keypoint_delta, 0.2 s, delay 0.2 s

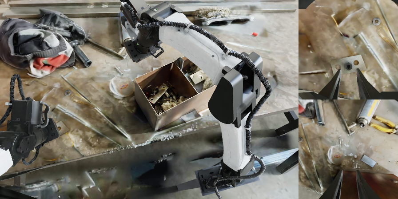R -22 540 453, -22 92 32, 83 0 56, 31. L -328 648 207, -19 89 42, 90 -1 43, 36. Camera 700, 3 89 46, 100 -4 0

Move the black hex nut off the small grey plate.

R457539521495497501492497505 L499500501489499502498497504
